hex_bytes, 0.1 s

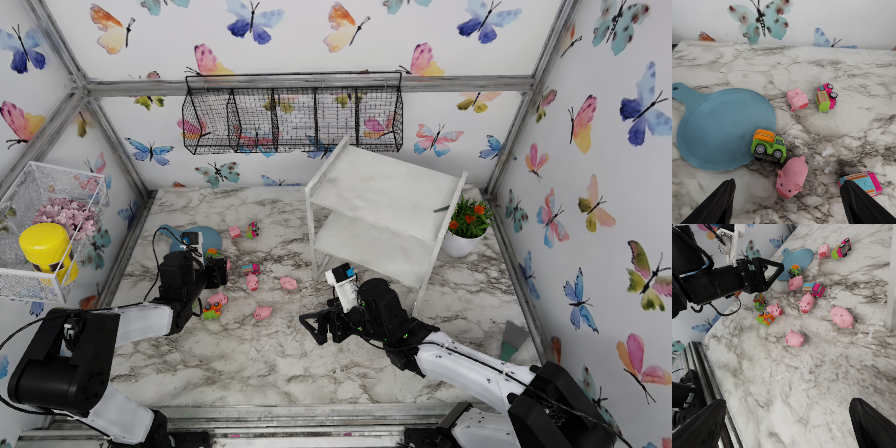R -39 739 360, -79 45 41, 60 49 63, 88. L -333 798 533, 2 48 88, 100 -6 1, 74. Camera 893, 0 77 63, 100 0 0

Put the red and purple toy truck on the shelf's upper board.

80080080080080080000082585E88680A7797ED3C3
